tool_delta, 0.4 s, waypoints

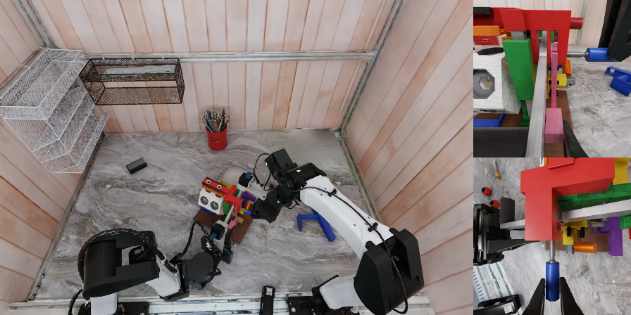R 52 702 355, -53 85 2, 46 26 85, 13. L -27 773 334, 48 14 86, 87 -2 -49, 17. Camera 858, 0 77 63, 100 1 0

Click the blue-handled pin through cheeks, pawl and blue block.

R512500503501503499487 L500499500501500500486
